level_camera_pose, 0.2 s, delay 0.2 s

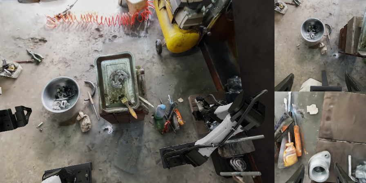R 413 1017 189, -10 95 29, 96 1 27, 50. L -427 514 92, -9 88 47, 98 1 18, 92. Camera 1156, 0 95 32, 100 0 0
R603754297490595529596501527050 L393628273491588547598501518092

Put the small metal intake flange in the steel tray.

R602754296490595528596502528008
